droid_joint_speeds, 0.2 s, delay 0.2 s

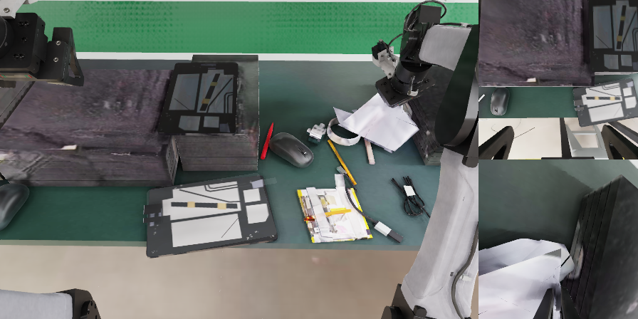R joints -12 125 103 -35 11 -36, 530 -373 93, 46 -28 -84, 25 -87 42, 9. L joints 12 76 100 -85 8 10, 272 272 325, 50 -2 -87, 0 -100 2, 92. Camera -76 -1 567, 65 1 -76, 2 -100 0

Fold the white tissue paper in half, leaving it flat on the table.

[0.00, 0.00, 0.00, 0.00, 0.00, 0.00, 0.67, 0.00, 0.00, 0.00, 0.00, 0.00, 0.00, 0.00]
